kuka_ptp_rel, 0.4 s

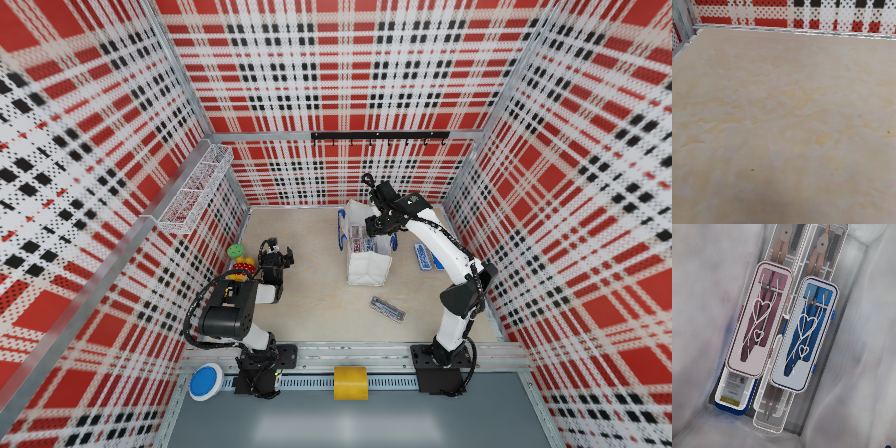R joints 33 107 119 -77 5 16, 366 -85 277, 41 16 -90, 28 -96 -4, 58. L joints -4 90 21 49 -15 -2, 388 321 108, 93 19 -32, 19 -98 -3, 91. Camera -122 58 895, 64 0 -77, 0 -100 -1

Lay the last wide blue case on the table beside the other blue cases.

R: PTP_REL {A1 -0.05, A2 12.37, A3 10.82, A4 -2.40, A5 3.15, A6 7.43}
R: GRIP(57.7)
